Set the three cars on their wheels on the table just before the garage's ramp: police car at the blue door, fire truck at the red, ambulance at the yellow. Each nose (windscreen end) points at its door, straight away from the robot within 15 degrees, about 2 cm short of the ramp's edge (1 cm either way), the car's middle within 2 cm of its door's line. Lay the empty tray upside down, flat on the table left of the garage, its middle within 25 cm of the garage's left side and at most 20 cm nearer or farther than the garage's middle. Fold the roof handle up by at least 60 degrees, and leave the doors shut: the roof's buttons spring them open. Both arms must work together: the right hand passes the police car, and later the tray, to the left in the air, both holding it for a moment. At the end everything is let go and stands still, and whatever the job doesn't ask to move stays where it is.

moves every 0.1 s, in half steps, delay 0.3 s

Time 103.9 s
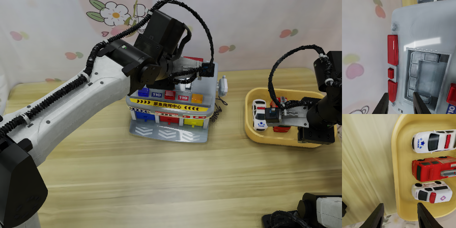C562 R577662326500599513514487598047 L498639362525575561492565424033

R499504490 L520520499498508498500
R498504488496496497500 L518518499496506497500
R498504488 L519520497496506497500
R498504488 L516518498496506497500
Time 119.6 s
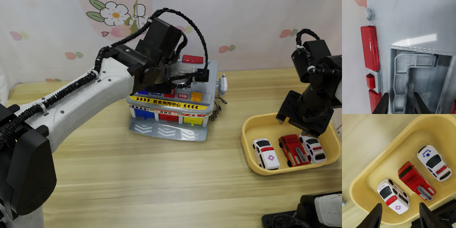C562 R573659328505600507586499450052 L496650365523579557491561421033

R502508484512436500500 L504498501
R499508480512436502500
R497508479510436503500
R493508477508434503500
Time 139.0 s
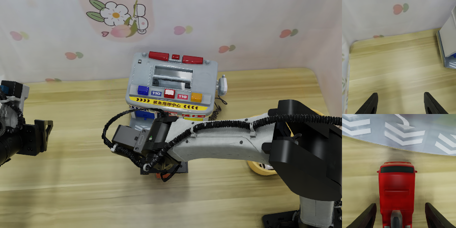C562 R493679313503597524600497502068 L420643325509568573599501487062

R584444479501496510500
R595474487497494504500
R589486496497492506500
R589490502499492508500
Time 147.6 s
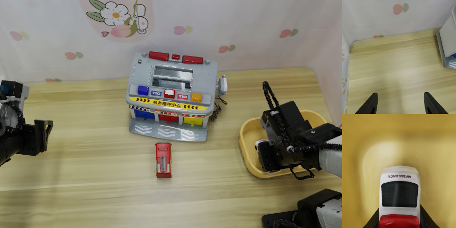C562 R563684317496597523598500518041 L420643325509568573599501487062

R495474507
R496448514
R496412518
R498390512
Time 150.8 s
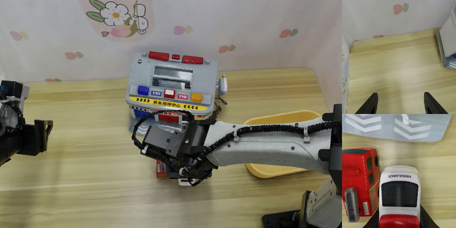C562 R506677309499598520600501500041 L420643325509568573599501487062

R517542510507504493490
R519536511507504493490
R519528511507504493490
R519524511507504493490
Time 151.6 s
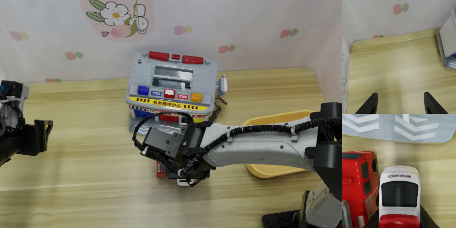C562 R506681309498598521600502499041 L420643325509568573599501487062

R511510506505504495490
R506504503
hold
hold
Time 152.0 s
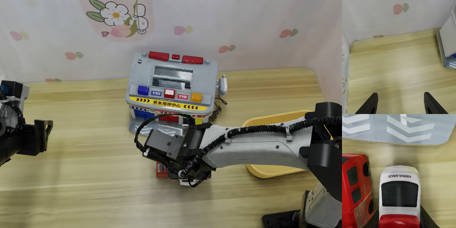C562 R508683311502597523600499499041 L420643325509568573599501487062

hold
hold
hold
R500500498498498500520
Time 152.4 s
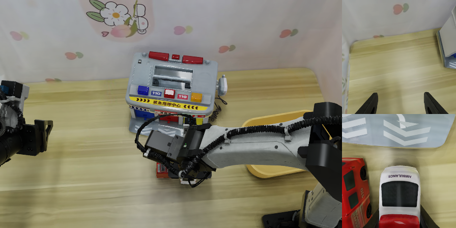C562 R508683311502597524600499497041 L420643325509568573599501487062

R500500498498498500520
R500500498498498500519
hold
hold
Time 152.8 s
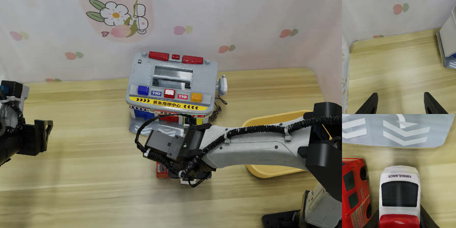C562 R508683311502597524600499497059 L420643325509568573599501487062

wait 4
R499472494
R499446490
R506404475
R509366465
R543350464496498501500
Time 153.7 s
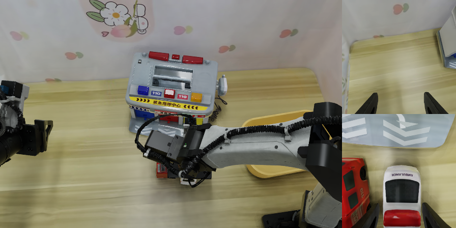C562 R509683311503597524600497497060 L420643325509568573599501487062

R583358471490498497500
R609392483486498488500
R613418490486496486500
R606434495486492486500
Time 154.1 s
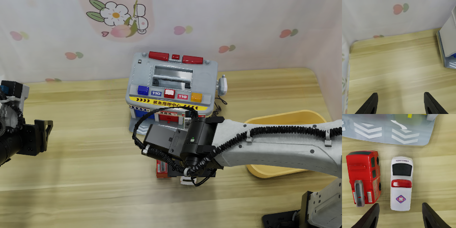C562 R509667308499597524600501500060 L420643325509568573599501487062

R578448493487492490500
R579458497487490492500
R583464502487490492500
R594464507489490494500
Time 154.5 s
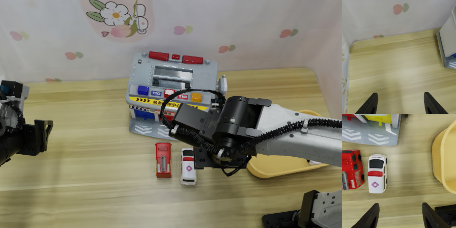C562 R525655308505598519600495500060 L420643325509568573599501487062

R579470501491490495500
R581484499489488492500
R582496504485486492500
R595502513485488492500
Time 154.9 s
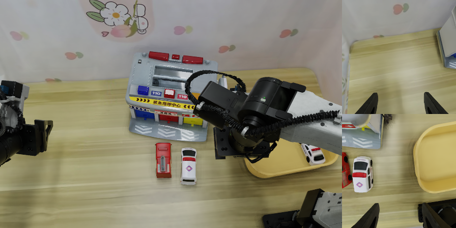C562 R537650312506599516600494502060 L420643325509568573599501487062

R574498506489488494500
R568502506488484496500
R569506510488482496500
R580512517488484496500
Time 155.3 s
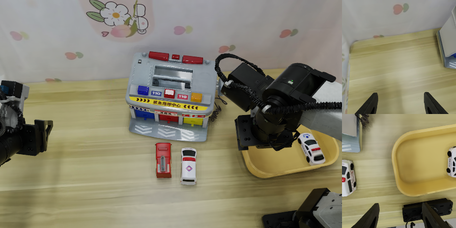C562 R549651317510599511599489503060 L420643325509568573599501487062

R561508513492486499500
R554508518494484499500
R557510526496484501500
R568514536496486499500
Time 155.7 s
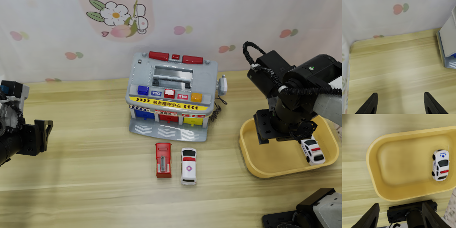C562 R562654320514599504599486506060 L420643325509568573599501487062

R552514532498486500500
R550518535496484499500
R557518540496484497500
R569520544497488495500
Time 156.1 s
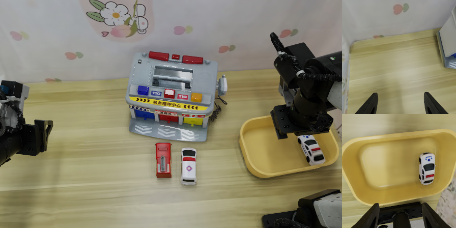C562 R570655323515599501598485509060 L420643325509568573599501487062

R557512540501488496500
R543516536505486497500
R534518531506488497500
R529524526506492497500
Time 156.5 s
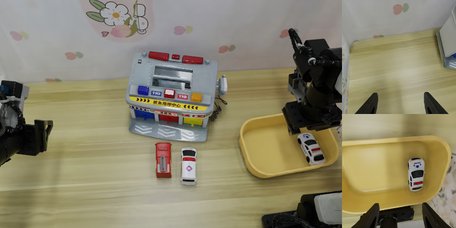C562 R580660326515599496598485514060 L420643325509568573599501487062

R525526520505494497500
R522522517503496496500
R520516517
R518514517
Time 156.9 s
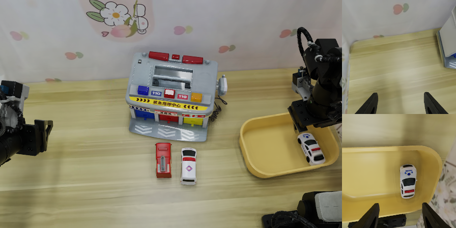C562 R585664329516599497597485519060 L420643325509568573599501487062

R518514513
R519516511
R519514511
R513510510
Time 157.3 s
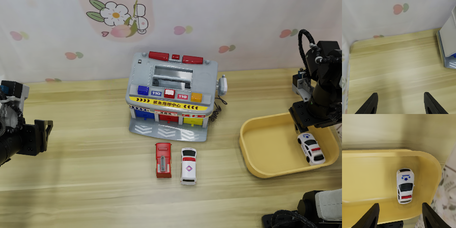C562 R587666331516599497597485520060 L420643325509568573599501487062

R511504510
R507502507
R507500507
R507500505
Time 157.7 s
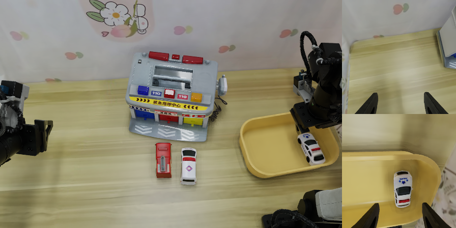C562 R588668332516599497597485520060 L420643325509568573599501487062

R507500505
R506500503
R504500503
hold
hold
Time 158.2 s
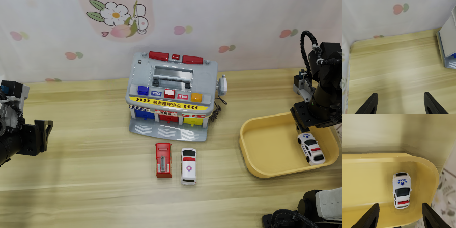C562 R589668332517599498597484520060 L420643325509568573599501487062

hold
R505524497
R507548491498498500500
R505544493
R504542499
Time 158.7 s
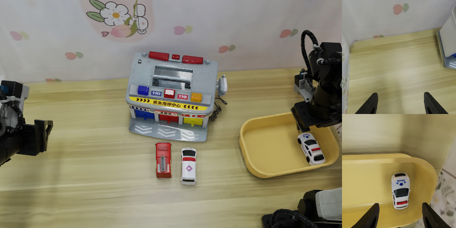C562 R589668332517598499597483519060 L420643325509568573599501487062

R505536509506496499500
R505538505
R505536505
R505528509
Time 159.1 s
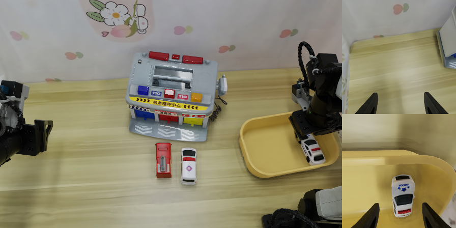C562 R590676330517598496597484520060 L420643325509568573599501487062

R505522509
R505516509
R503514506
R503516505500500500500
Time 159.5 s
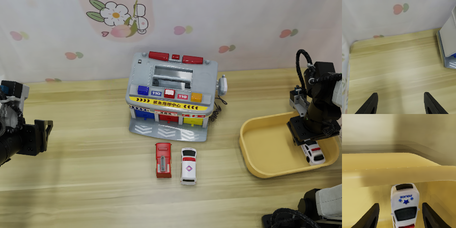C562 R591682329518598496596483521060 L420643325509568573599501487062

R502518502
R502516502
R502508502
R500504500
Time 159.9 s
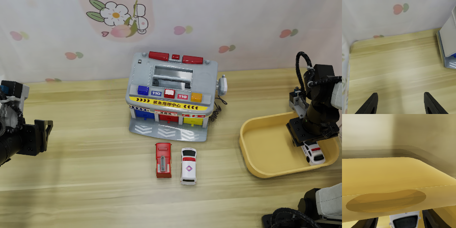C562 R591684329518598496596483521060 L420643325509568573599501487062

R500504498
R500504498
R498504498499500510495
R496504497497500520495
R494504497496500530488
R488502500495498534490
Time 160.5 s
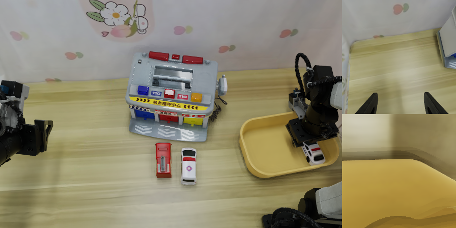C562 R591685329517598496596484521058 L420643325509568573599501487062

R487500504496496526495
R489498505498496516500
R489496505499496510460
R489494505499496508460
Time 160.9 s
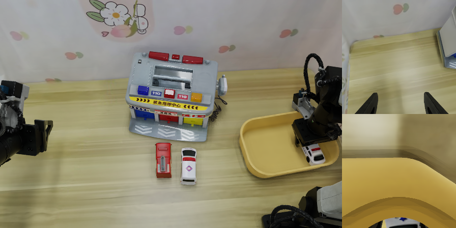C562 R592686329504600495598497519047 L420643325509568573599501487062

R492494503499498506463
R492494503499498506463
R494494503497498504463
R494494503
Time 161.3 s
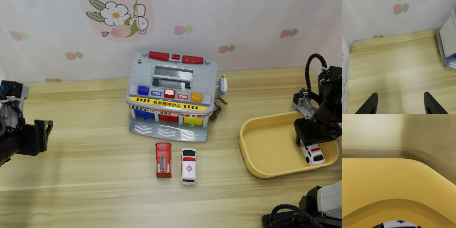C562 R592686329503600495598498521038 L420643325509568573599501487062

R494494501
R494494497
R494496497
R496496499
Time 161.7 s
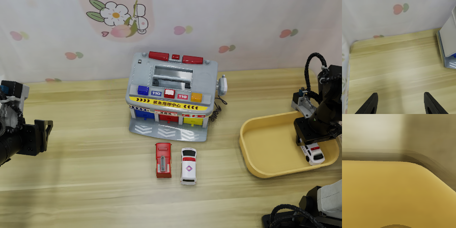C562 R592686330502600495598499521038 L420643325509568573599501487062

R498496502
R500496502
hold
hold
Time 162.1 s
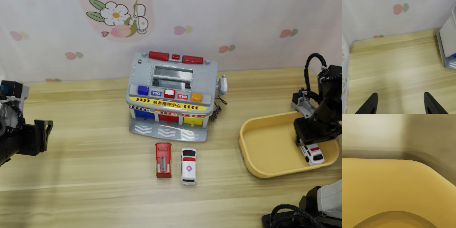C562 R591686329501600494598500521038 L420643325509568573599501487062

hold
R499474508
R498448514
R498422516
R495408509
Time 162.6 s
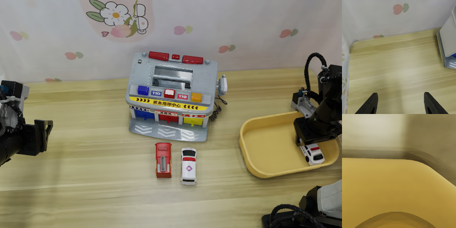C562 R591685329501600493598500521038 L420643325509568573599501487062

R492408499
R478412487498508502490
R463416479496516501490
R453416475494520501490
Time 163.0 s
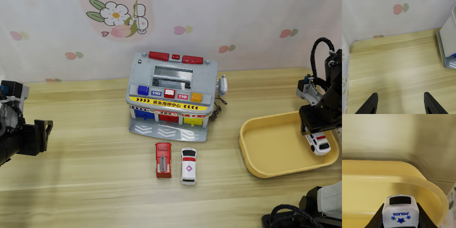C562 R592675334502600496598499522038 L420643325509568573599501487062

R463436479496518501490
R455446475496528501490 L519500495502506498500
R444450470496534501490 L536500487502512498500
R429444472498540502490 L551500481505516497500
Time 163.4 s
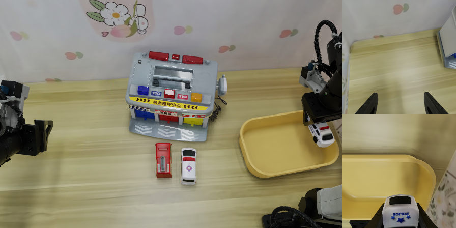C562 R587660334501600496598499517038 L420643325509568573599501487062

R426446478500544500490 L573504472505522497500
R429454476500548500490 L584510463505524495500
R429462474498548500490 L590512460503526494500
R448474479500540500490 L563512468501518494500
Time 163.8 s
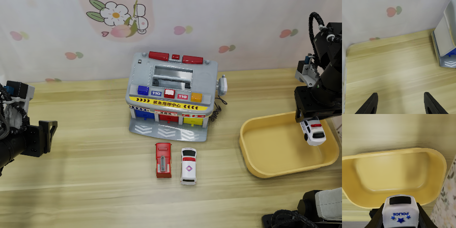C562 R578654332500600495600500506038 L424642325513566574598502481062

R448480481500540500490 L558510472501516494500
R444484482502542500490 L565512469501516494500
R430486482502544500490 L582512463503522494500
R445488488504538501490 L564508473503516494500
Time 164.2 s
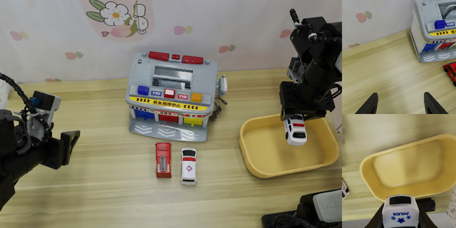C562 R567649329499600493599500488038 L438642320526563573594501466062

R443494488504540501490 L558504478505514495500
R439502489502542498490 L562504476505514495500
R425508489504542499490 L579506471507520495500
R440508496504538501490 L560504478505516493500
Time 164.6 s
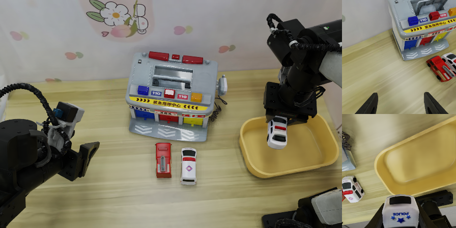C562 R557648326498600493596500473038 L450644315536562569589500453062

R437516503504540501490 L557500482507512493500
R428524508506542501490 L561500482507514493500
R412528508506542501490 L583504471507522493500
R428524512508538503490 L561504480505516493500
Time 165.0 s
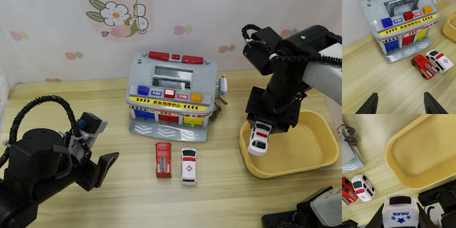C562 R549648322498600492592499461038 L461644310546561565582500443062

R427522514510540503490 L561506484505514495500
R421522513510542503490 L567506481505514495500
R412526510510540503490 L578504475505520493500
R424524511508536503490 L563504481505516493500
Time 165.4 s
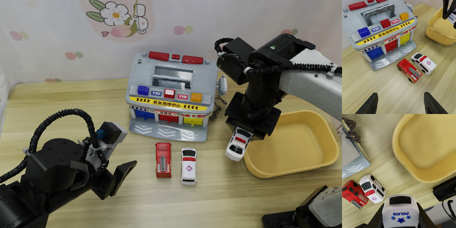C562 R539652320499600491585497448038 L472643306555557561574500433062

R432520513507536505490 L551504495505508493500
R439516514507532505490 L546506502505506493500
R442516510507528505490 L544508504505504493500
R446516509507524505490 L538508503503504494500
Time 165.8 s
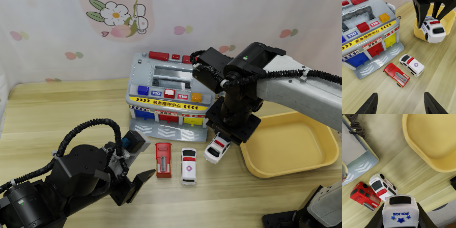C562 R528655318498600492575496434038 L483646302562557554566501425062

R454516510507520505490 L532504502503504492500
R458514510507518505490 L526504500503502494500
R462512511505516505490 L524504499503502494500
R464512511506514503490 L525504497503504494500
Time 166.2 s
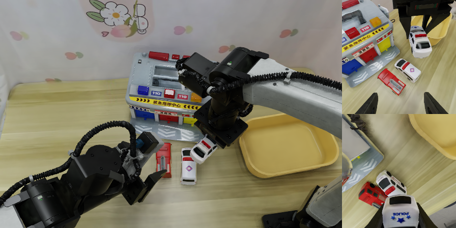C562 R522657318497600493568497427038 L489647303564556553563502423062

R464512511506512503490 L522506499
R464512509506512503490 L522506499
R470510510505508505490 L517504496
R476508511505506505490 L511502495
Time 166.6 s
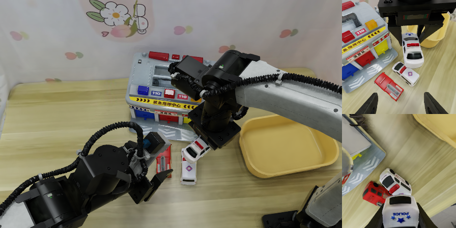C562 R518658317497600494564497423038 L492648304565555553562502422062

R482508512506504503490 L506500497
R482508512506504503490 L506500497
R482508512506504503490 L505502495
R482508512506502503490 L505502495
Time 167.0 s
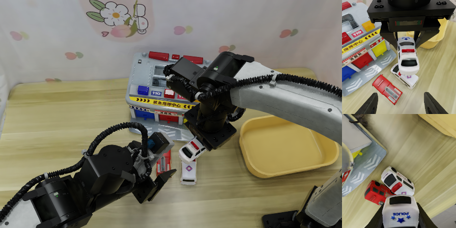C562 R517658317497600494562497422038 L493648304566554552561502421062

R486506510 L503504496
R491504507 L500506498
R495502505 L498506498
L498504498
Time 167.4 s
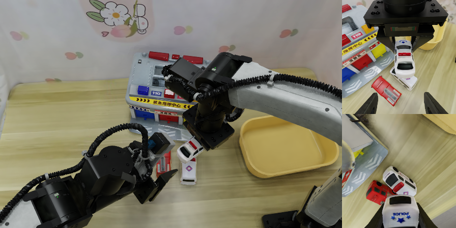C562 R515659318496600495561499421038 L494648304567553553561501421062

R504500503 L500502498
R504500503
R504500503
hold
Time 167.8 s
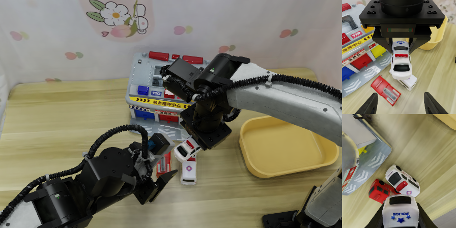C562 R514659318494600496561500421038 L494648303566553553562501421062

hold
hold
hold
L515512510
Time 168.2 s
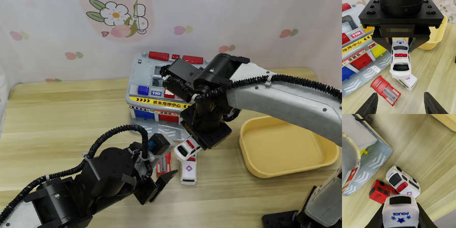C562 R514659319495600497561500421038 L494648303566553553562501421062

L528520518502500502500
L526516518
R504500499 L530504518
L531488523507498493500
L531488523507498493500
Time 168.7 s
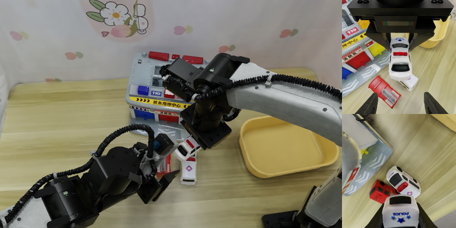C562 R514659319495600497561501421038 L496654304564557551562502421062

L531486523507498495500
L531478523507498491500
L531474525507500491500
L529470522507500491500
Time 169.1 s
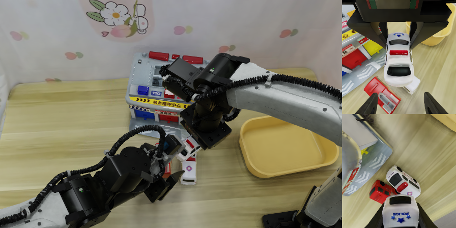C562 R514659319495600497561501421038 L499658306563558552562503422062

L529468524507500491500
L527470524507500491500
L527474524507500491500
L523472521505500493500
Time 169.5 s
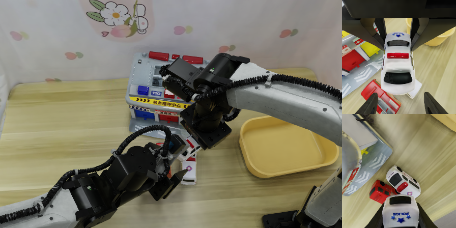C562 R514659319495600497561501421038 L501659307563557552562503422062

L520470519505500493500
L518466517505500493500
L516468514505500493500
L514470514505500493460
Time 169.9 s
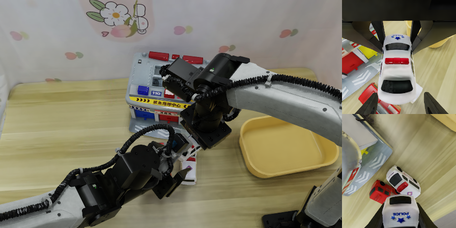C562 R514659319495600497561501421038 L502660308563557552562503422062

L514470514505500493460
L512474512505500495460
L515476506503502494469
L513476506503502494469
